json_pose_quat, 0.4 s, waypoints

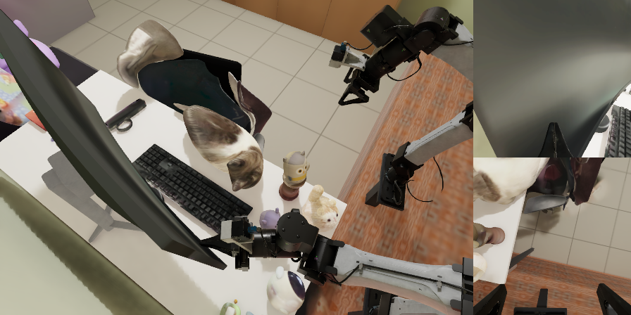R 273 -272 297, 43 1 -90, 2 -100 -1, 95. L 468 268 281, 93 36 -4, 36 -93 2, 0. Camera 354 380 852, 20 -49 -85, -93 -37 0
{"right": {"position": [0.273, -0.272, 0.297], "rotation": [0.004, -0.976, -0.008, -0.218], "gripper": 0.095}, "left": {"position": [0.468, 0.268, 0.281], "rotation": [0.120, -0.709, -0.139, -0.681], "gripper": 0.000}}

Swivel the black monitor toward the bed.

{"left": {"position": [0.457, 0.299, 0.289], "rotation": [0.146, -0.704, -0.164, -0.675]}}
